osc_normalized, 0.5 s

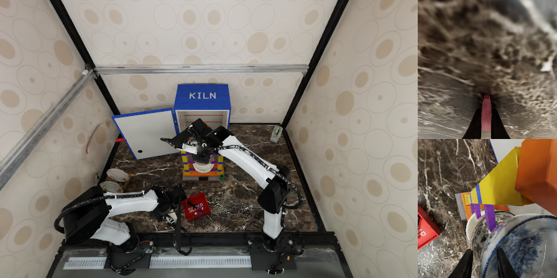R 317 10 242, 35 30 -89, 93 -20 30, 26. L 139 178 14, 18 16 -97, -66 75 0, 11. Camera -145 -36 907, 64 0 -77, -1 -100 0

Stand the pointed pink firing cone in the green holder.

[-0.104, -0.069, 0.186, 0.002, -0.002, 0.000, 0.43, -0.009, -0.080, 0.318, -0.041, -0.054, 0.050, 0.89]
